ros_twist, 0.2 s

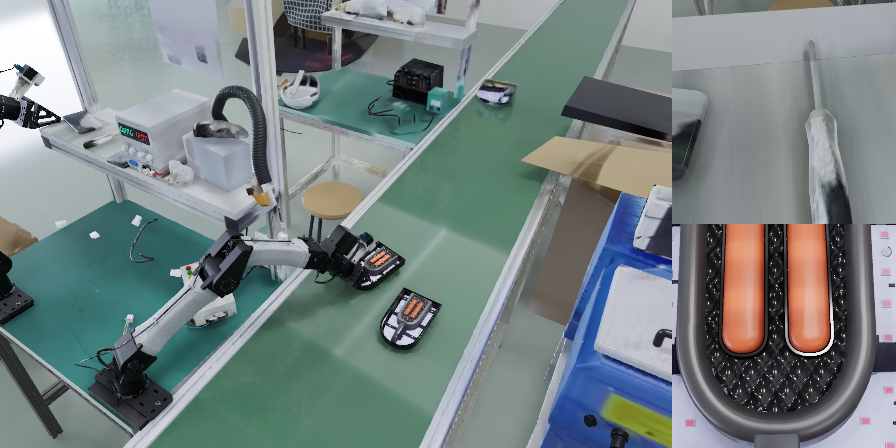R 613 -537 31, 68 -20 -71, -29 -96 0, 48. L 293 251 453, 85 -10 -52, -12 -99 0, 46. Camera -316 -1040 1018, 67 43 -60, 54 -84 1

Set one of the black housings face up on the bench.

right_twist: {linear: {x: 0.000, y: 0.000, z: 0.000}, angular: {x: 0.00, y: 0.00, z: 0.00}}
right_gripper: {position: 0.048}
left_twist: {linear: {x: 0.000, y: 0.000, z: 0.000}, angular: {x: 0.00, y: 0.00, z: 0.00}}
left_gripper: {position: 0.048}
